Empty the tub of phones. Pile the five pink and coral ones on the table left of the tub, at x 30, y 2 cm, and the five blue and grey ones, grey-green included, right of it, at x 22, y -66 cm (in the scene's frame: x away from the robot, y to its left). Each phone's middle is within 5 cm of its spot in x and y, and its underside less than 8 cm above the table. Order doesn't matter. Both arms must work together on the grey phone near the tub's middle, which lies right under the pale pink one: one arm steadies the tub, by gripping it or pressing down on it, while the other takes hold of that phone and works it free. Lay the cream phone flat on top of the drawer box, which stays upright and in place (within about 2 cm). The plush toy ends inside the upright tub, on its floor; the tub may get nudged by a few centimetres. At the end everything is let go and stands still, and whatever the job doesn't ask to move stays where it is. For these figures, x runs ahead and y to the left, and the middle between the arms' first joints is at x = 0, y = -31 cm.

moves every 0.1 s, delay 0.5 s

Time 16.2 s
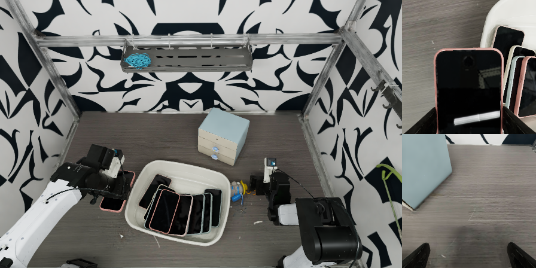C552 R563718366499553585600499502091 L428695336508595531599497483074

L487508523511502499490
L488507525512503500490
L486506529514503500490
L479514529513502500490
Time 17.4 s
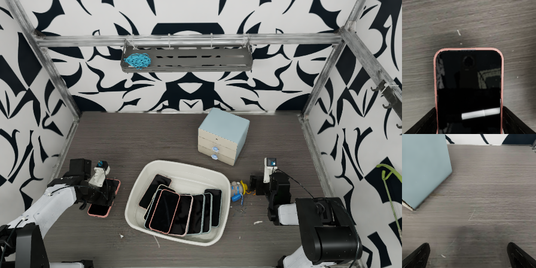C552 R563718366499553585600499502091 L409718342507594532599498485074

L501494516509502500490
L502494514508502500490
L502494511507501500490
L502495510506501499490
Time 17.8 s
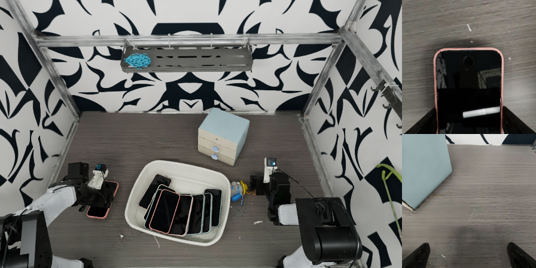C552 R563718366499553585600499502091 L406725342507594532599498485074

L502496509505501499490
L502496509505501499490
L502496509505501500490
L502496509505501500490
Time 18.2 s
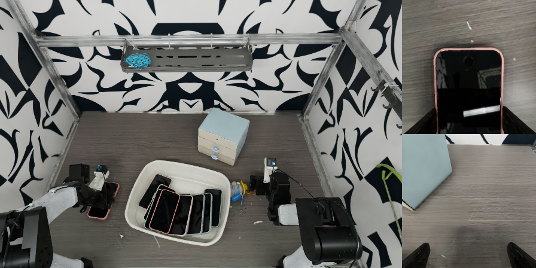C552 R563718366499553585600499502091 L406727342507594532599498484074

L502496509505501500490
L502496509505501500490
L502496509505501500490
L502496509505501500490
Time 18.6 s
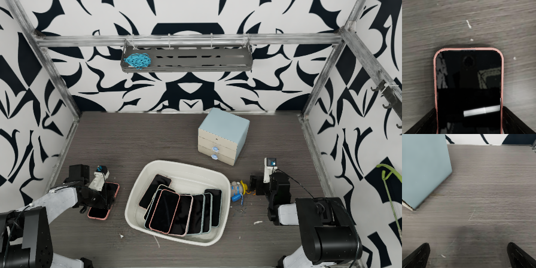C552 R563718366499553585600499502091 L406727342507594532599498484074

L502496509505501500490
L502496509505501500490
L502496509505501500517
L502496509505501500517
L502496509505501500516
L502494508505501500500
L502494506504501500500
L502495504
L501490504504501500500
L501483505506501500500
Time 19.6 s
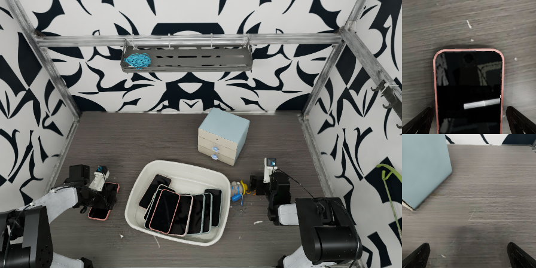C552 R563718366499553585600499502091 L406727343507594533599498484090

L505465507510501501500
L510448507513501502500
L521437501510501502500
L530433495506501503500
